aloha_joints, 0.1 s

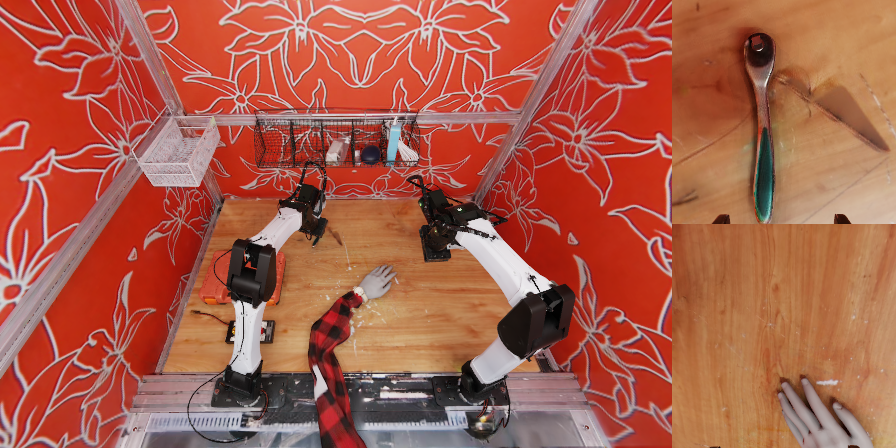R joints 18 95 91 -71 9 105, 345 -220 187, 29 -7 -95, -96 -5 -29, 56. L joints -17 125 107 -44 5 3, 508 134 90, 42 -20 -89, -36 -93 4, 46. Camera -126 65 882, 64 0 -77, -1 -100 0
[-0.301, 2.181, 1.859, -0.763, 0.085, 0.055, 0.50, 0.312, 1.657, 1.597, -1.244, 0.150, 1.833, 0.60]

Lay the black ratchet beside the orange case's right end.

[-0.297, 2.204, 1.875, -0.749, 0.056, 0.064, 0.50, 0.312, 1.657, 1.597, -1.244, 0.150, 1.833, 0.60]
